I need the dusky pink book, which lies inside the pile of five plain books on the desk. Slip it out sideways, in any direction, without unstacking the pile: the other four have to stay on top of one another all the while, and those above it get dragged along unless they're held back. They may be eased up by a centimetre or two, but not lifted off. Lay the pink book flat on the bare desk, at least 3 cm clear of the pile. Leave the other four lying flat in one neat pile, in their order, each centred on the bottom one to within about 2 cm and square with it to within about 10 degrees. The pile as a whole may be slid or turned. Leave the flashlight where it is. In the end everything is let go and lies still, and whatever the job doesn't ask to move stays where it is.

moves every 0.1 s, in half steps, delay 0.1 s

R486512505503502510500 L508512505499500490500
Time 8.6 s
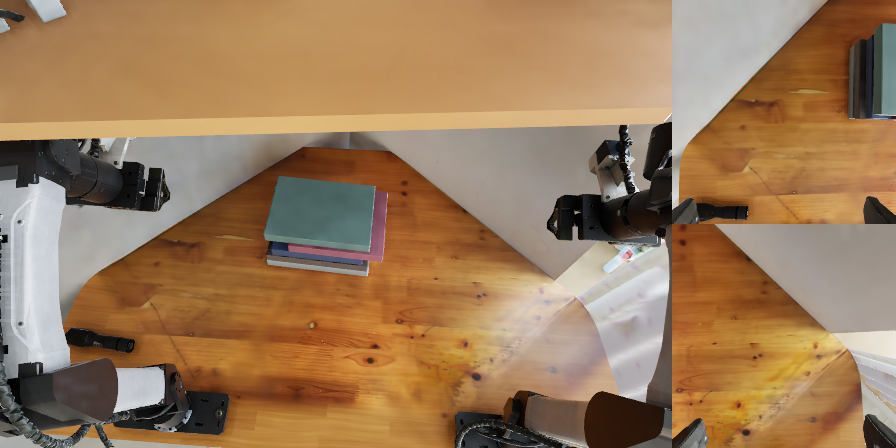C557 R600636337504590543600500492093 L423631350505588547600499491093

R471524510505502518500 L517522511499500480500
R449540515508504532493 L531538520498500466494
R433544520513506541493 L540544529499500456494
R439526520514504535500 L536530530504500462500
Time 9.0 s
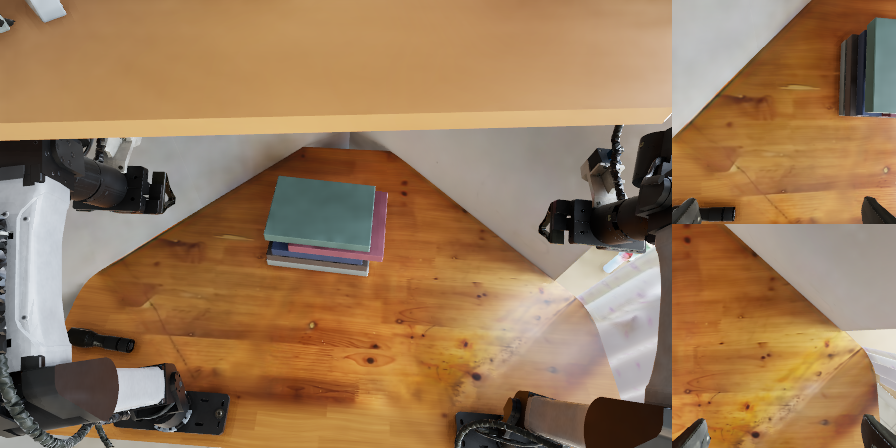C557 R596643338496591542599509490087 L426637351515589543599487492088

R436524526517506539495 L540528533505500460495
R432526532519508543500 L543530537505500456495
R442524526514506537500 L536524532506500462500
R438524528515506541500 L538526534505500458495
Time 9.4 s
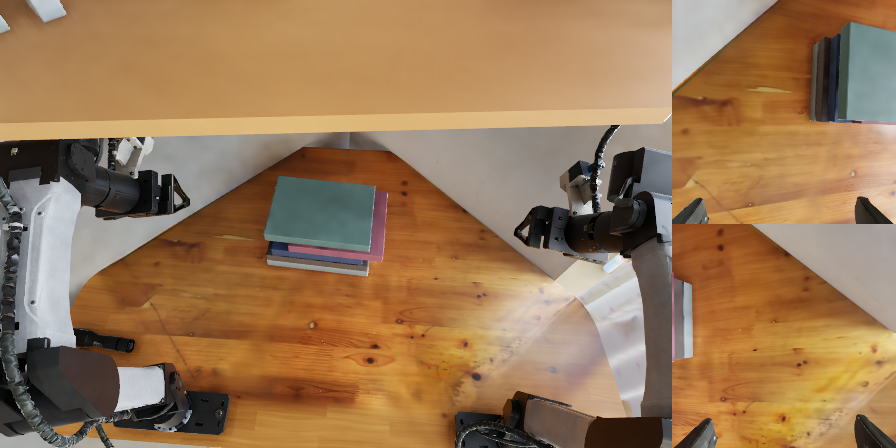C557 R587651340482587546596526487083 L431645354531586541595469493084

R434522534519506545500 L543528537505500454495
R442518526514504537500 L536522532506500462500
R436518528517504541492 L538526534503500458500
R432518536519506545492 L541526537505500454500
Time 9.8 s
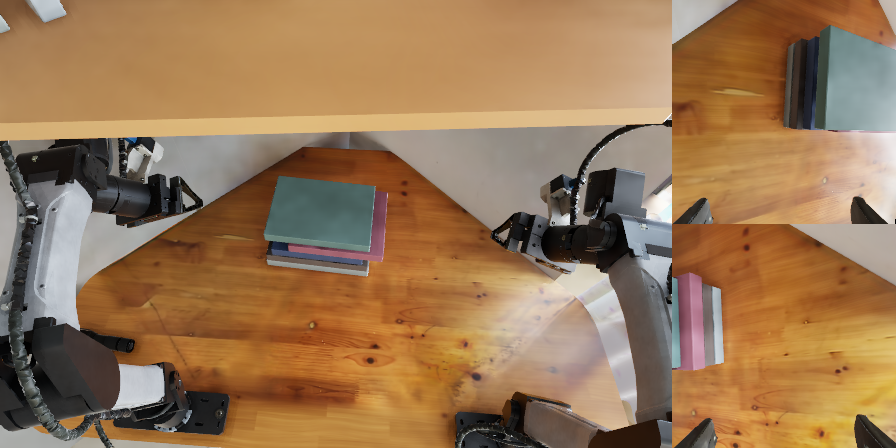C557 R580657343470581551589542486079 L436651357545580540588453495079

R442516528516504537495 L534520532505500460500
R438516530517506541495 L536524534505500458492
R434512538521506543495 L540522535507500453492
R444508530518504537500 L534516530505502460495
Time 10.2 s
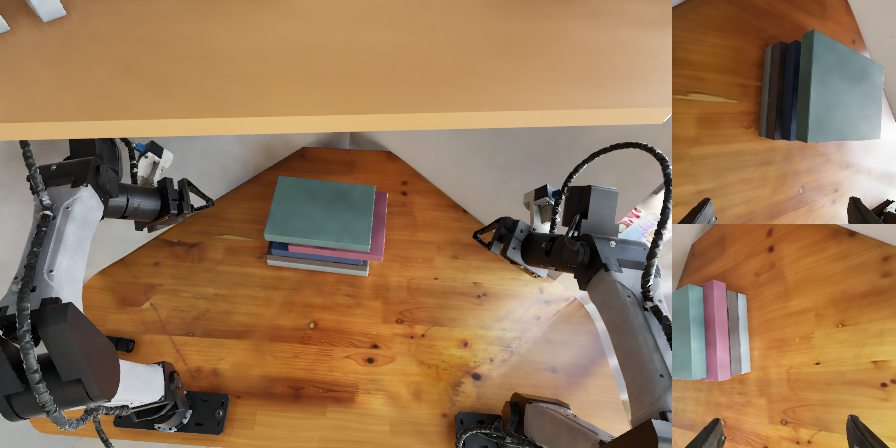C557 R571664346458572555580558484071 L440657360559570540577437497072

R442510534517506541495 L536522534505502458495
R439508542521506545495 L539520538507500453500
R446506534518504537500 L534516530505500460500
R442508536519504541495 L536518532505502456495
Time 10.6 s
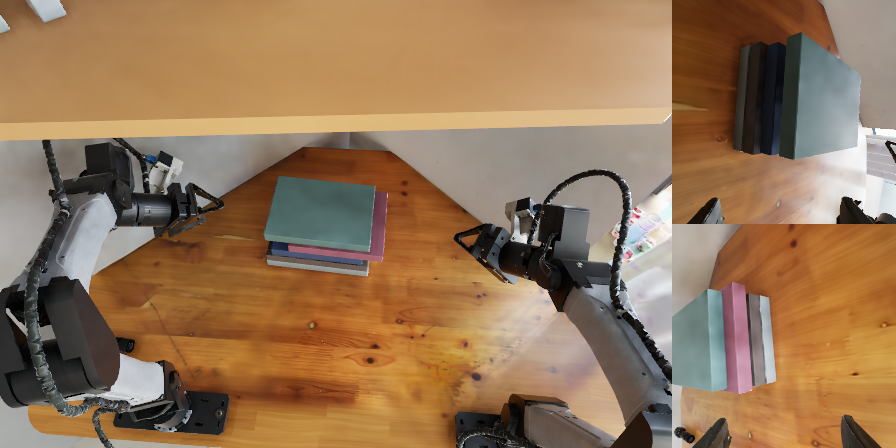C557 R563672348448563559568571483067 L445665364571559539564423500067

R439506544523506545495 L539516538507502453500
R446504536518504537500 L534512530507502459500
R444508538519504541495 L538516530505502456500
R441496548525506544500 L542512535509502453500
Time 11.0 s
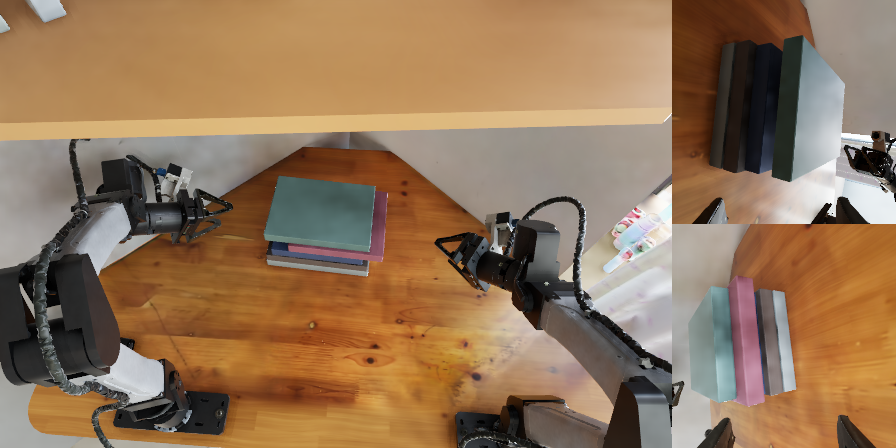C557 R556678352442551563555582484060 L449671367579546540549413502063

R448494539523504539500 L536508530509504459500
R450494535523506539500 L534508530509504459492
R457474543528508536500 L530498532512504461492
R457480541526506536500 L530500528512504463495
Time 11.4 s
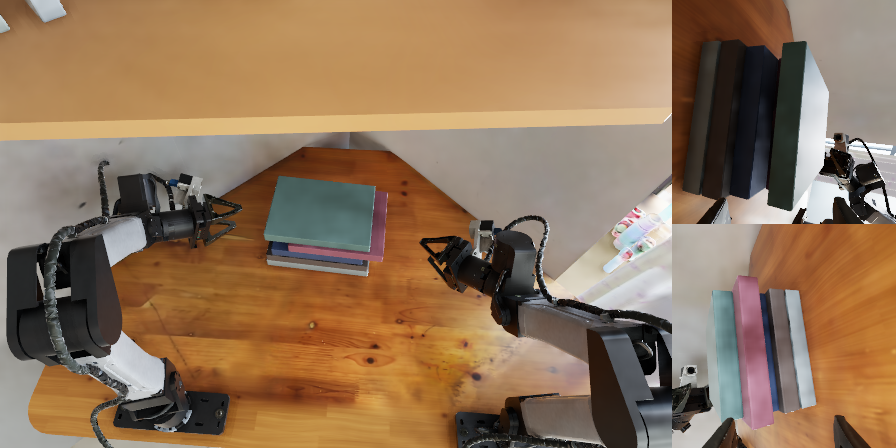C557 R548685355435539566539591485058 L453677371586531541532405505055

R468478532522506529500 L526494522510506471500
R476470530524506525492 L519484521512506475500
R478466527524506523492 L517480519515506479500
R479478523519506519495 L517488511513506479500
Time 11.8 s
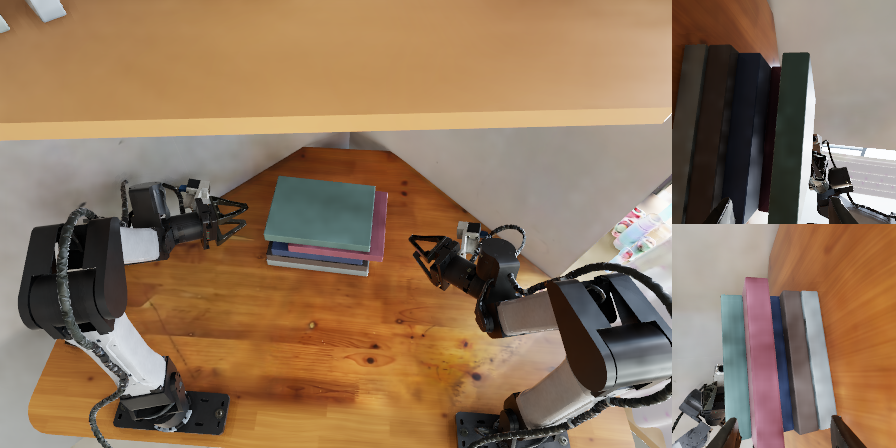C557 R543686359433527569528595489051 L456680374589520541520402505054

R483486517515504517500 L516492507509506481500
R485482515515504515500 L516490505509506485500
R487482515513504515500 L514486505511506487500
R485484513513504513500 L514490503511506487500
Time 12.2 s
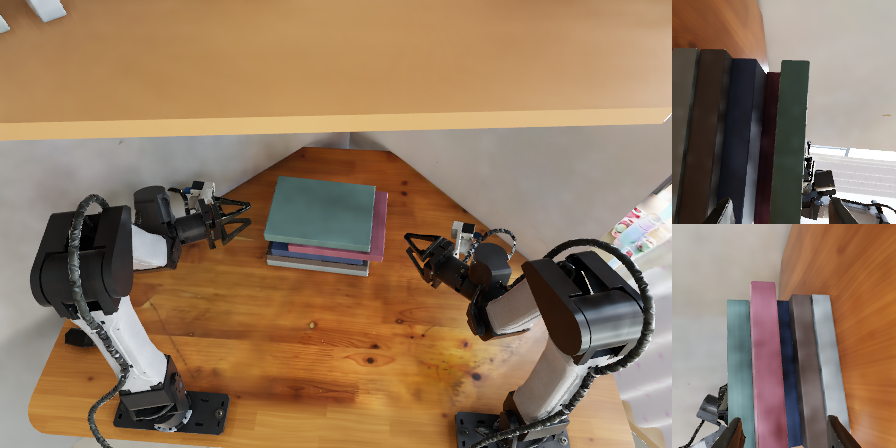C557 R541688361433521571522597491050 L457681376590513541512401505054

R487486513511502513500 L514494501509506487500
R491484513511502509500 L512494497507504491500
R493480512510502507500 L510486495510504495500
R495478510510502505500 L506484496510504497500
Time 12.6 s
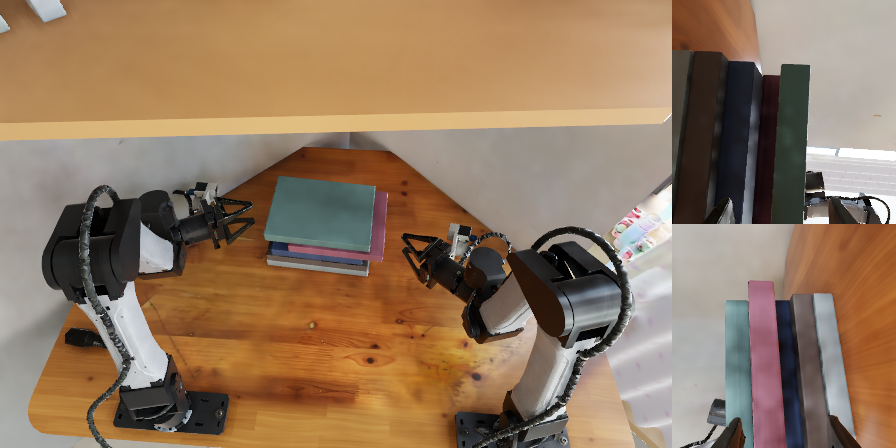C557 R540689362432518572518598492050 L459682377591508541507400504054

R495482508508500503500 L506490496508504499500
R496488506506500504500 L506494494506506500500
R496490506 L506496494506506500500
R496492504 L506496494504504500500
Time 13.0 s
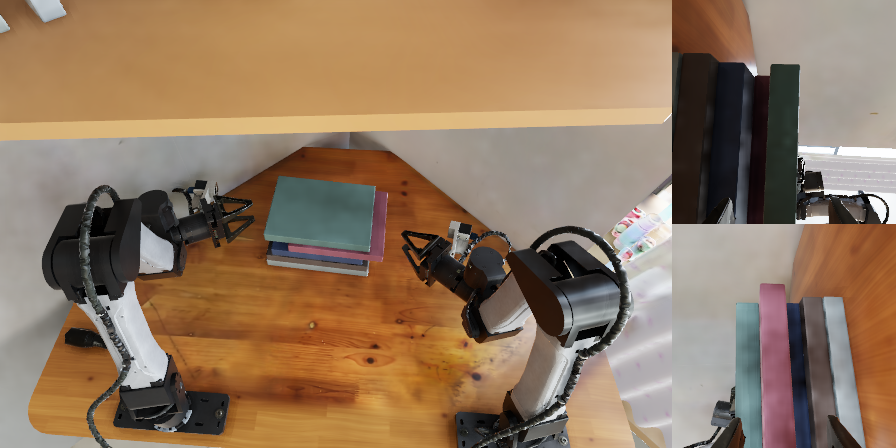C557 R540687362432515572516598494050 L459681377591507541507400502054

R496494502 L504498496
R498496500
hold
hold
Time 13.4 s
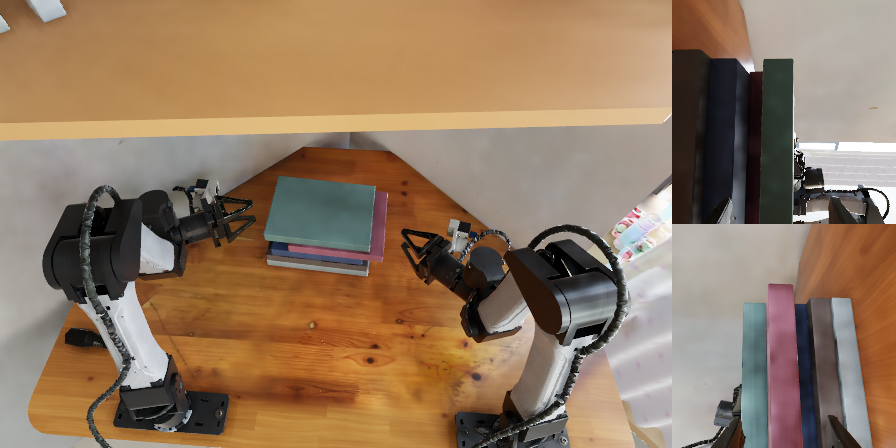C557 R539686363432514572516599496050 L459680376592506540507400500054

hold
hold
R488506507 L512506505
R475510512500500502500 L523508509500500498500
R459512519502500504500 L537508514500500496495
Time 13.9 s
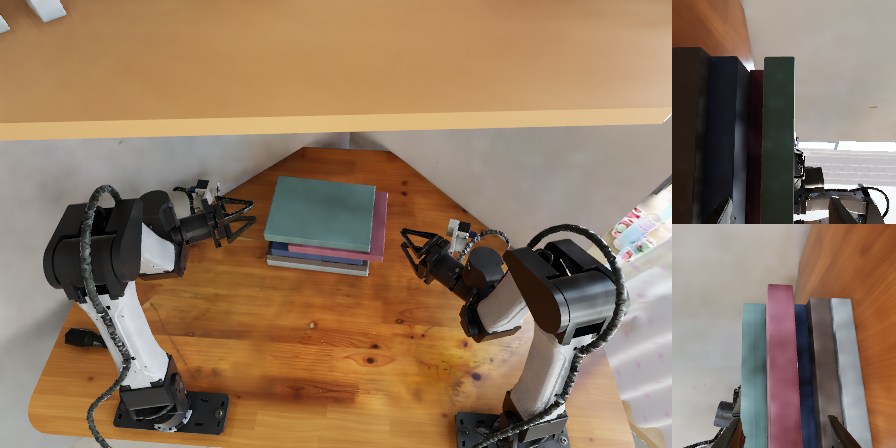C557 R537687363432514572516599496050 L461681376592506538506400501054

R455510521502502506500 L539504521502498496495
R467502520504502506500 L528494524504494496500
R475494520504504506500 L522486529508492495500
R481494517504504506500 L516484531508492497500
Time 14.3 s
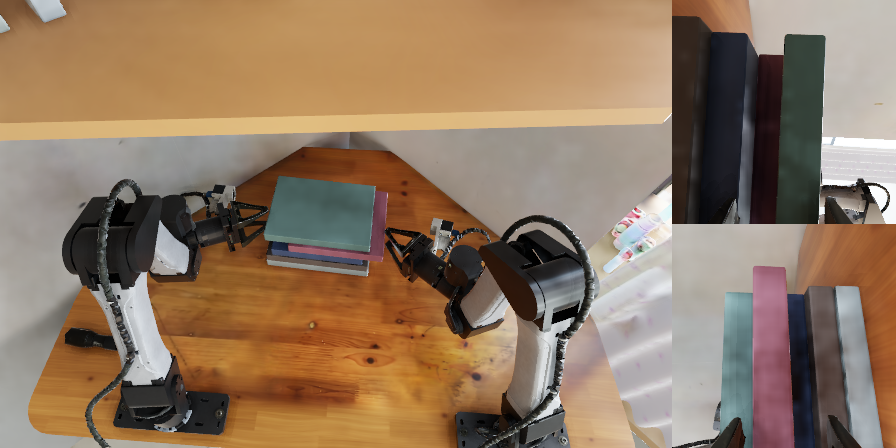C557 R530689366431512571514599497050 L468684375593505536504400504050

R481496515502504506500 L516484531508492497500
R483500511 L512486527508494497500
R487498509 L510486525506494498500
R489496509502502502500 L510488525506492498500
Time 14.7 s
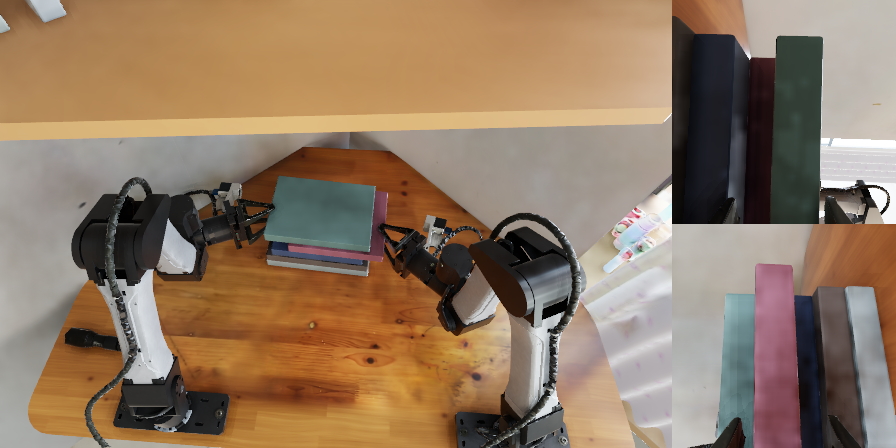C557 R527689368431510572511599498050 L471684377593504535503400503050

R487498509 L512486525506492498500
R490500507 L508488524506494500500
R492500505 L504486524504494500500
R494500504500500502500 L502486524504494500500
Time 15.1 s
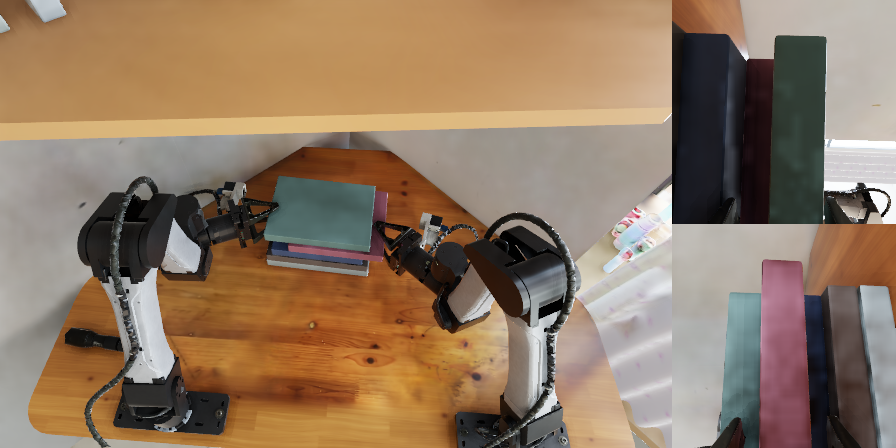C557 R525688369431508572511599499050 L472683378593503535502400502050

R494500504498500502461 L501488520504494500462
R496502502498500502461 L501488518504494500462
R498502500498500500479 L499492518502494500481
R498502500500500498485 L499500516498494500488
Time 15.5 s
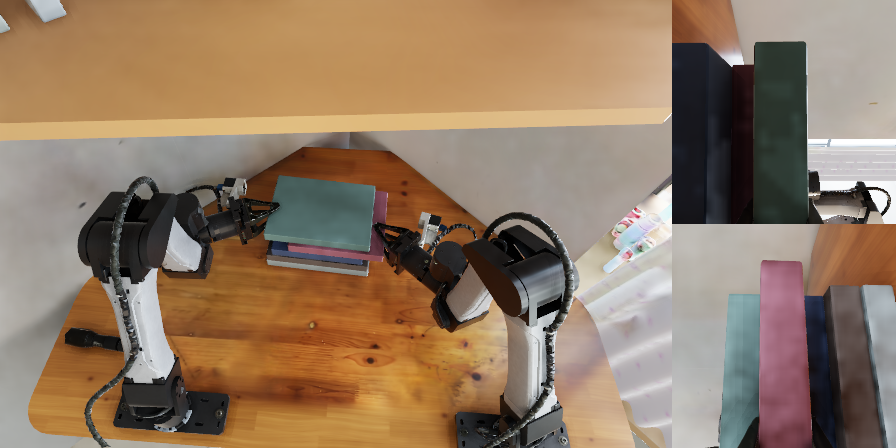C557 R525688370431507572509600498027 L473682378593502535502400500025

R498502500502500498486 L499500516498494500488
R498502500502500496485 L499500516498494500488
L499500516498494500490
L497500514498494500490
L497500512498494500490
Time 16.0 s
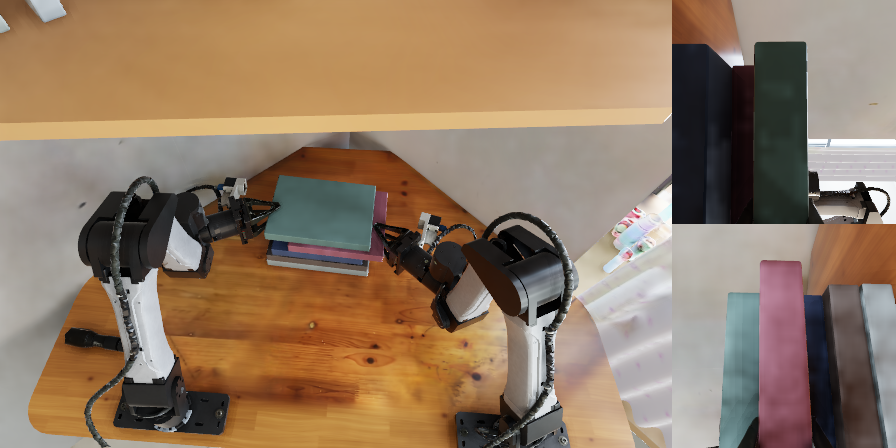C557 R525688369431507572508600498027 L473682379594502535502400500025

L495502510498494500490
L495502510498494500490
L495502510498494500490
L495502508498494500490
L495502508498494500490
L495502508498494500490
L496502506498494500490
L496502506
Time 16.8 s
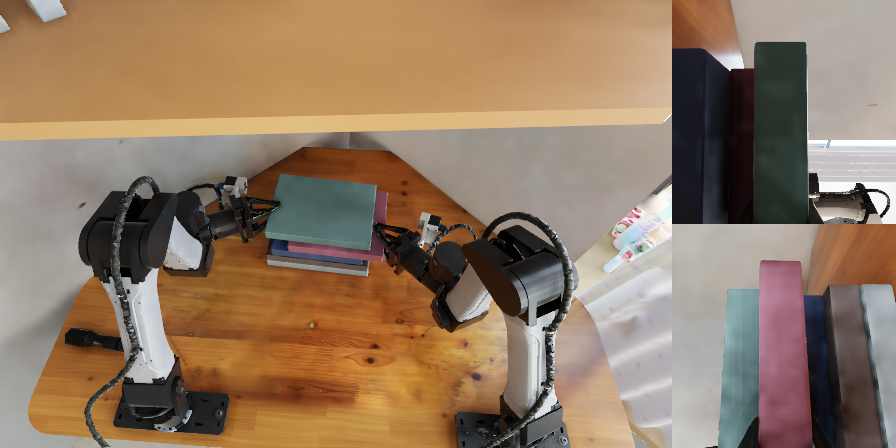C557 R525688370431507572509600498027 L473681379593502536502400500025

L496502504
L496502504
hold
hold
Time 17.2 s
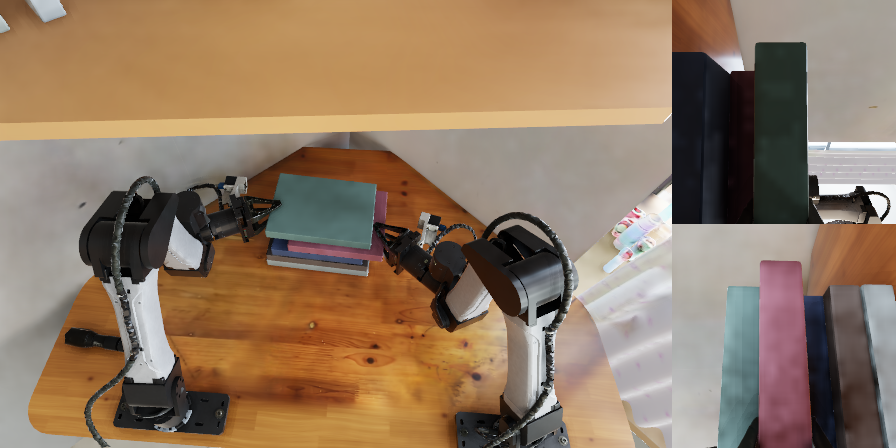C557 R525688370432507573509600498027 L473681380593502537502400500025

hold
hold
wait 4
R518500501500502498490 L496502496
R534498502500504498490 L494500494
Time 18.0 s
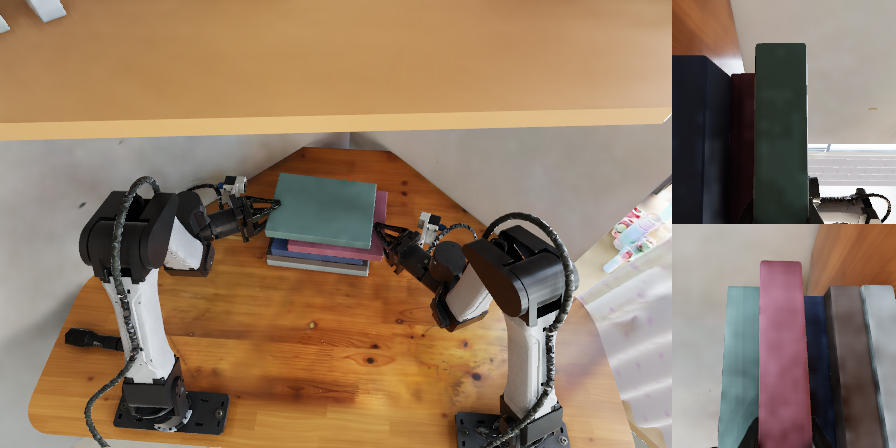C557 R525688370432508573509600498027 L473681380593502537502400500025

R556494496500506498490 L489498491498498500490
R571488487500508498490 L485496489
R589482480500506498490 L485496487
R599476480500508500490 L483494487500498500490
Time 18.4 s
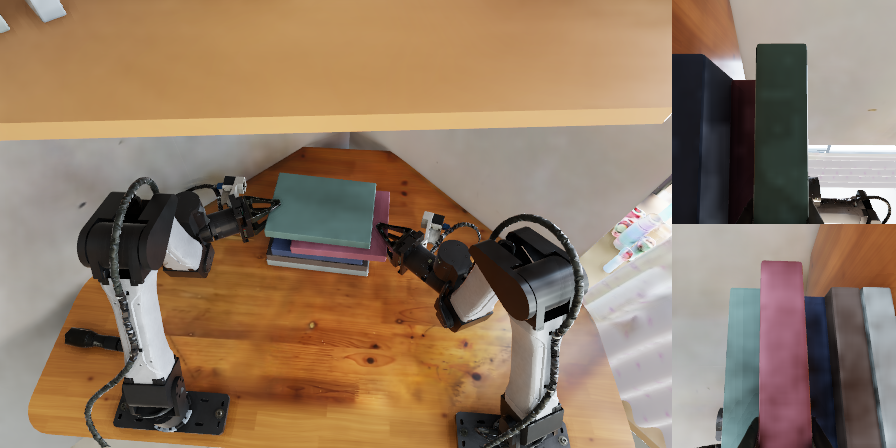C557 R528687367431510572512599498027 L473681379592502538502400501025

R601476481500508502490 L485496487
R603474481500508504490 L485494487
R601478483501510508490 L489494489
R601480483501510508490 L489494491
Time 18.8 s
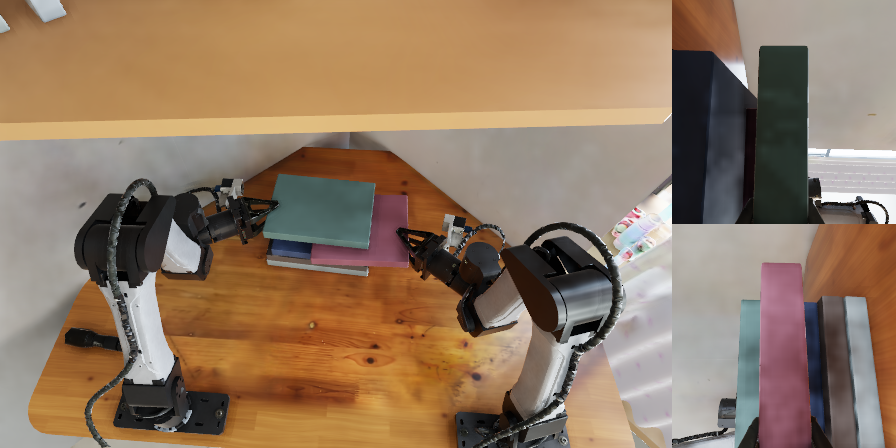C557 R539684363430512570515599499026 L472681379591503541502400503026

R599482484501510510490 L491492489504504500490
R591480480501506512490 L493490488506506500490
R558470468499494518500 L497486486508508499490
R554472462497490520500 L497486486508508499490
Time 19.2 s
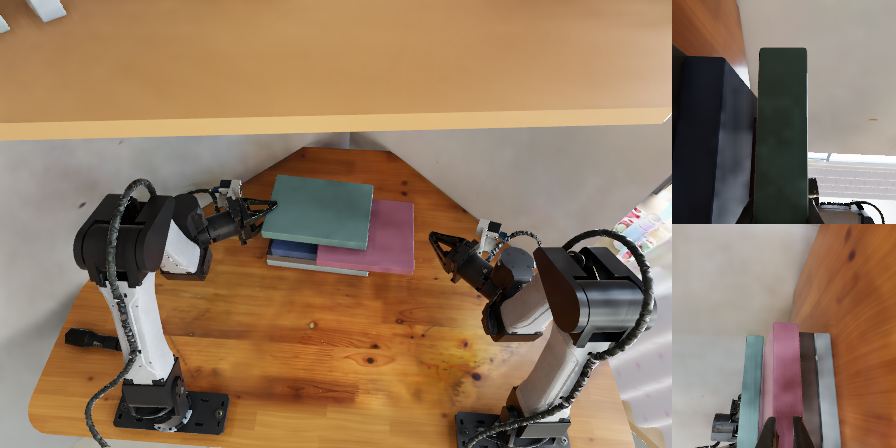C557 R556685363437514576520598499012 L471682380590504542502400504026

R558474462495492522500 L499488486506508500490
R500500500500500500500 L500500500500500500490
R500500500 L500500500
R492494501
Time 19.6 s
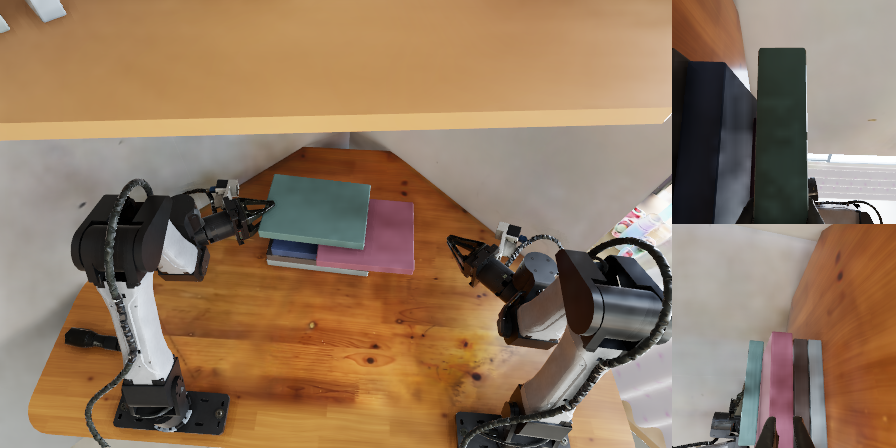C557 R559686361436515575526597503012 L470682380590503543503400503025

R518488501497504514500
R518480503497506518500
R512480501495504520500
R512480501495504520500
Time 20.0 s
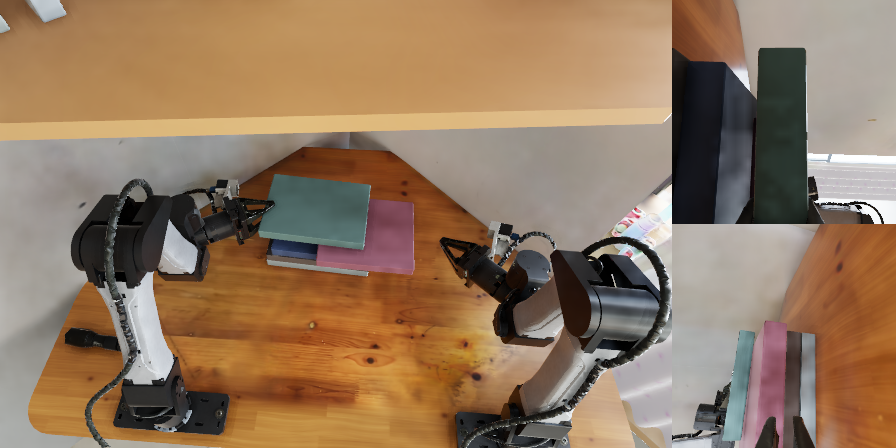C557 R560687361437517576529596503012 L470682380590503543503400503025

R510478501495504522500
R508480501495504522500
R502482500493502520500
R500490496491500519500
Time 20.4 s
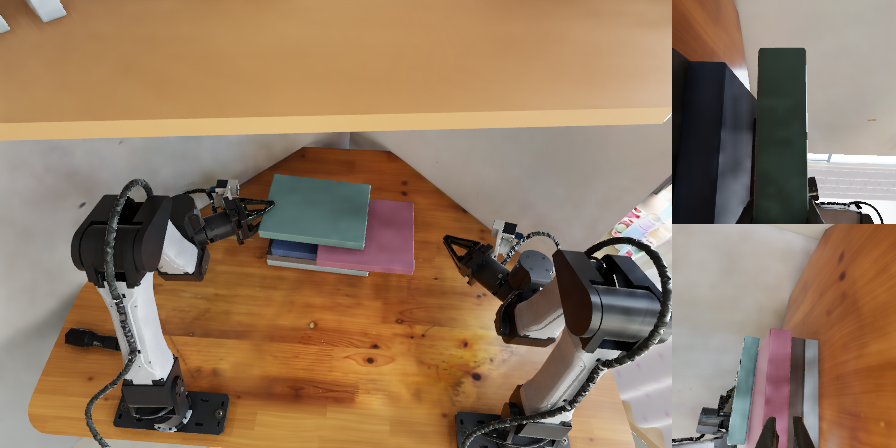C557 R562684362438513578527596505012 L470682380590503543503400503025

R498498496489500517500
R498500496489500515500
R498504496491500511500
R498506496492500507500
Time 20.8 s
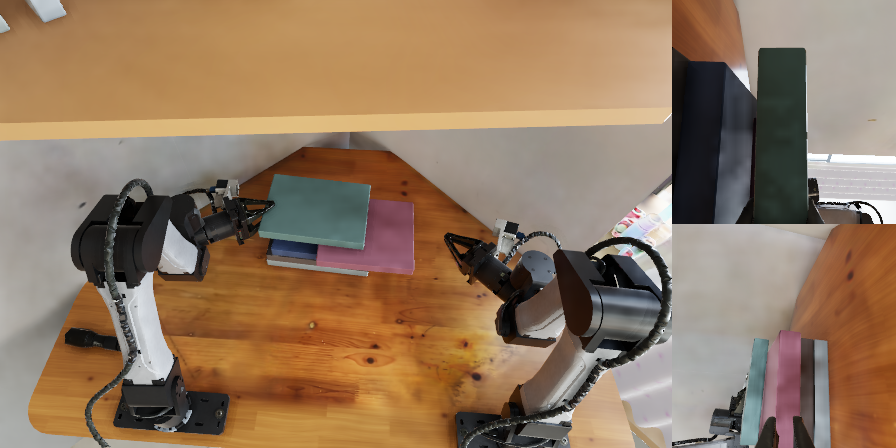C557 R562683362438512577522598503012 L470682380590503543503400503025

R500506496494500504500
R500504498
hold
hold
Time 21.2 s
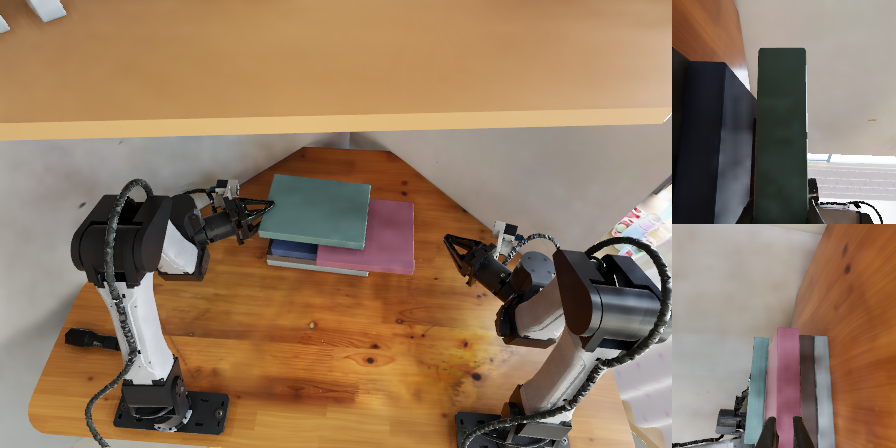C557 R561684361437512577520598501012 L470682380590504543503400503025

hold
hold
R492500501498500502540
R482500501499498508540
R472500504497498512536
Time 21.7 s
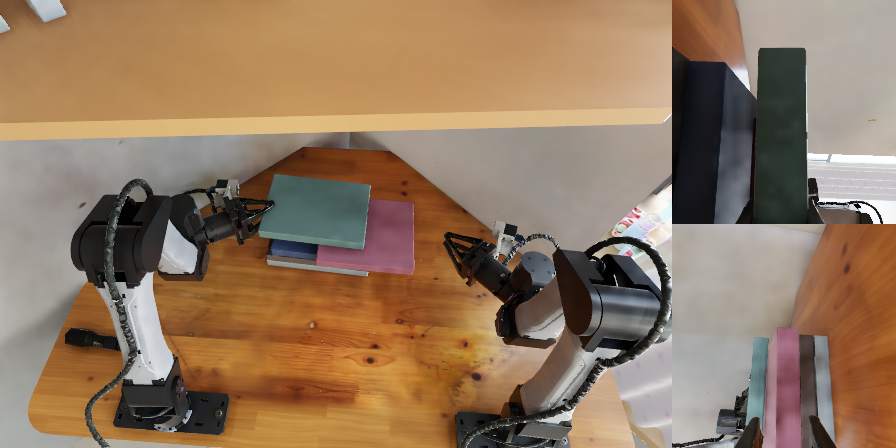C557 R561684361437512577519598500050 L470682380590504543503400503025

R468496504497498514516
R470488506499498514508
R485482509503500510500
R489486511503502510500
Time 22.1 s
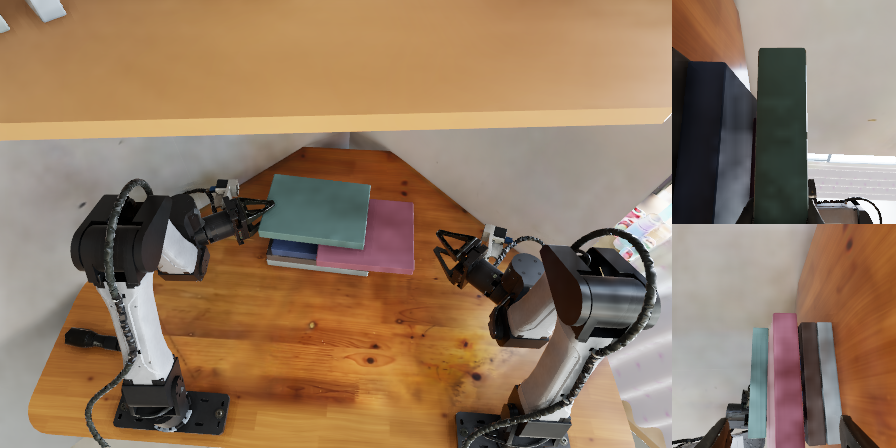C557 R556685360434511574512599497065 L470682380590504543503400503025

R487486511503502510500
R481486511501502510500
R481484511503500510500
R485484513503502508500
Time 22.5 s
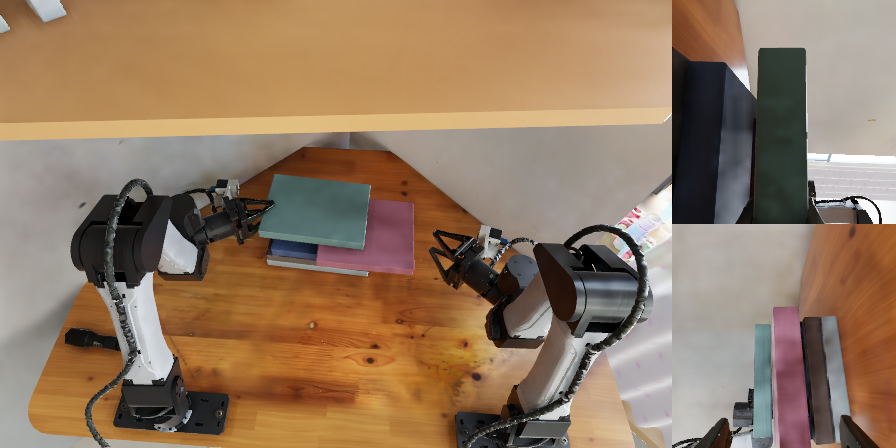C557 R554685360433509573508600495065 L470682380590504543503400503025

R493486512504502506500
R495490512504504504500
R499490512504504504500
R499492510504504502500
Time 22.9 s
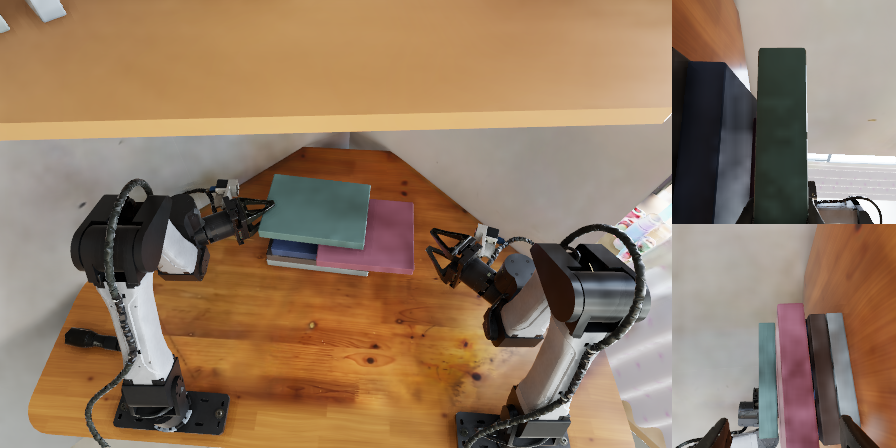C557 R553684361433508573506600494065 L470682380590504543503400503025

R499492510506502502500
R499492510506502502500
R499492508
R498496504
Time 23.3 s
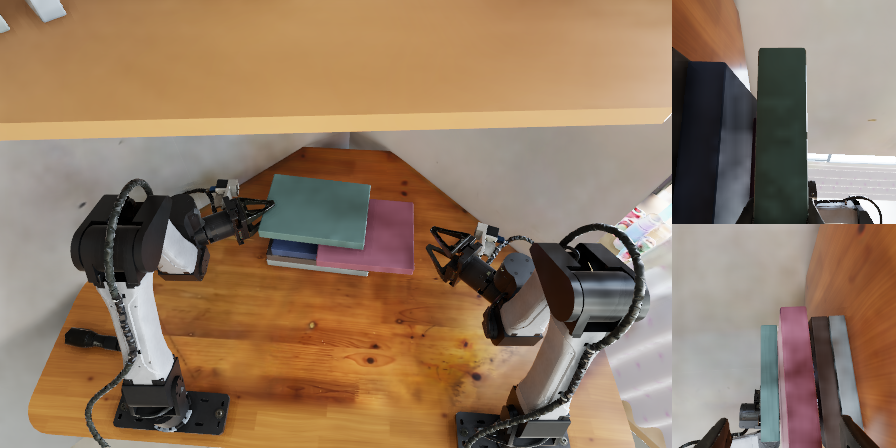C557 R553684362433507574506600495065 L470682380590504543503400503025

hold
hold
hold
R490510501501492492500
R482524501503484484500
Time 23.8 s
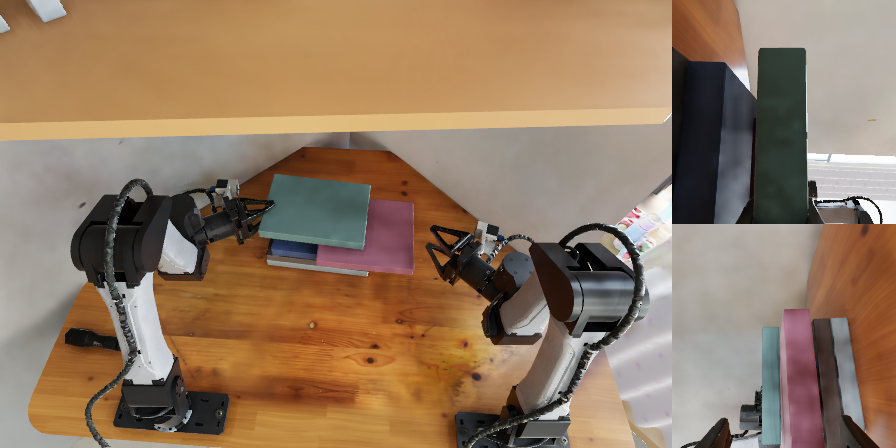C557 R553683362433507574506600496065 L470682380590504543503400503025

R462530502503482482500
R446536499499482484500
R434532498497486490500
R438524502498494494500
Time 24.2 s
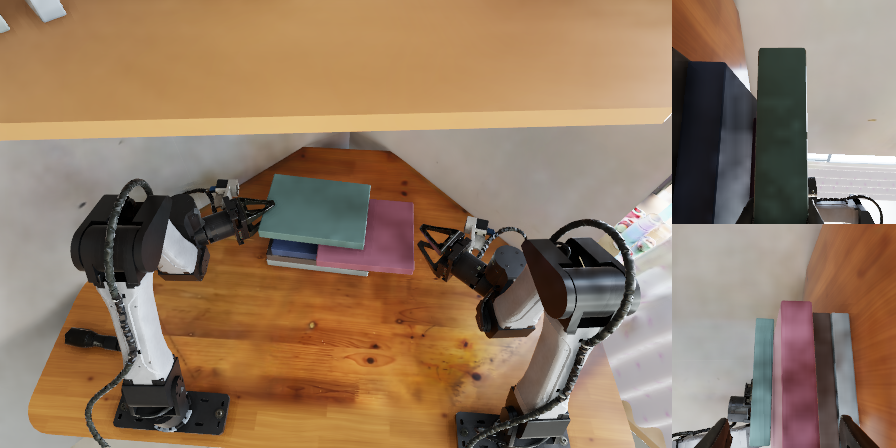C557 R545686363427509568512599500065 L470682380590504543503400503025

R454514507
R466506508
R481500511
R489500509498504500500
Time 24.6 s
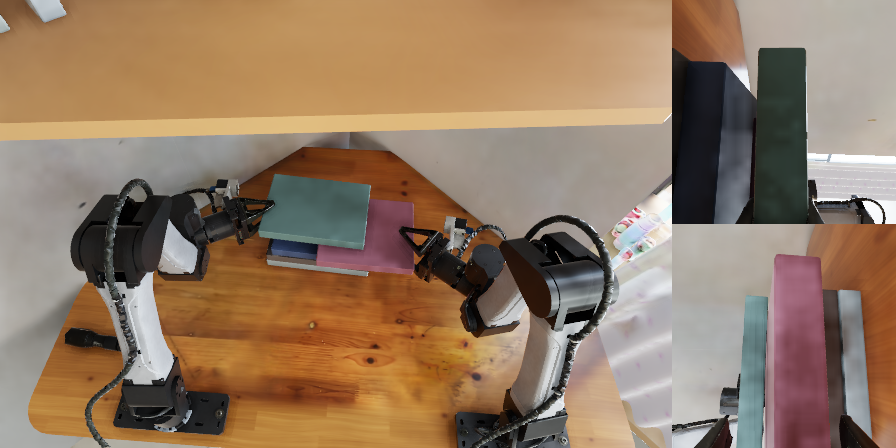C557 R537687364426509567513599501065 L470682380590504543503400503025

R496498506496504500472
R500496504494502502472 L500498500
R502488502494502500466 L500496500
R500472502500500502480 L500494500
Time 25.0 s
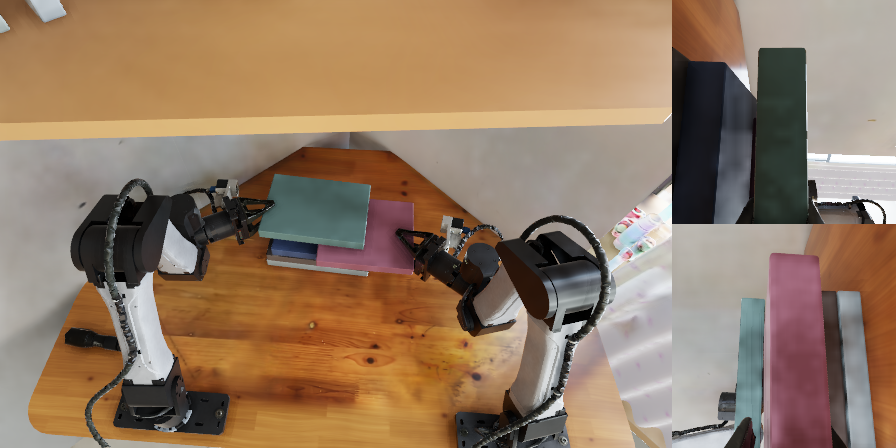C557 R537688364427512567513599496030 L470682380590504543502400503025

R500466502504500502482 L500494500
R500470500508500499484 L500496500
R500478500508500497485 L502498498
R500484500506500496486
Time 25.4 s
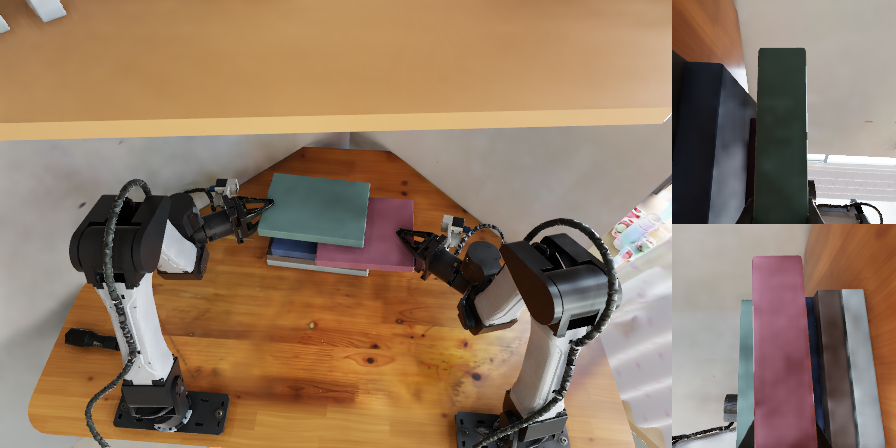C557 R536686364427511567511599495026 L470681380590503543501400504025

R500484500506500496486
R516480501508500495490
R534480500508502495490
R554480495506502496490 L500502496
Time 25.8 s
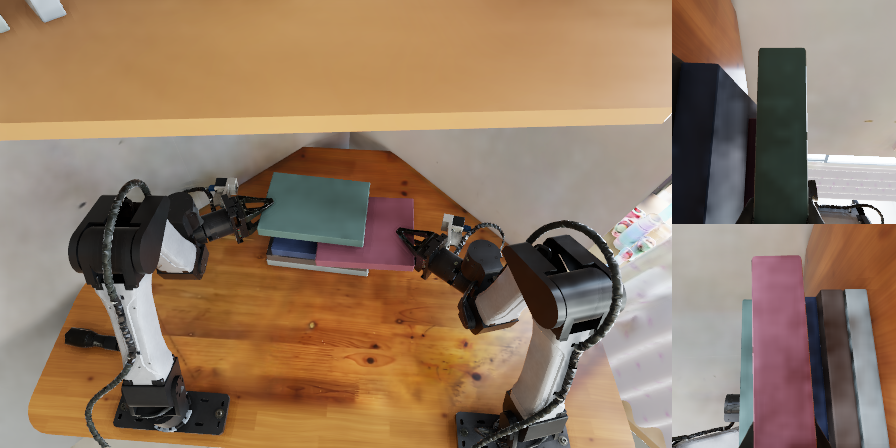C557 R537685364427512567511599495026 L470680380590503543502400503025

R573476489508504497490 L498500496
R583478485508506497490 L498500494
R587484484508510497490 L494500496
R589488484506512498490 L494500498
